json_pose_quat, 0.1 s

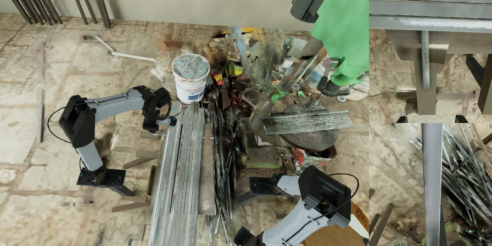R -219 -243 -15, 7 -6 -100, 64 77 0, 8. L 231 177 88, 0 0 -100, -100 2 0, 40. Camera -184 24 850, 51 0 -86, 5 -100 2
{"right": {"position": [-0.219, -0.243, -0.015], "rotation": [0.044, 0.341, 0.939, -0.015], "gripper": 0.008}, "left": {"position": [0.231, 0.177, 0.088], "rotation": [0.001, -0.702, 0.712, 0.002], "gripper": 0.040}}

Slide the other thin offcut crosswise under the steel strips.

{"right": {"position": [-0.211, -0.209, -0.014], "rotation": [0.038, 0.428, 0.903, -0.018], "gripper": 0.000}, "left": {"position": [0.165, 0.171, 0.079], "rotation": [-0.008, -0.704, 0.710, 0.000], "gripper": 0.041}}
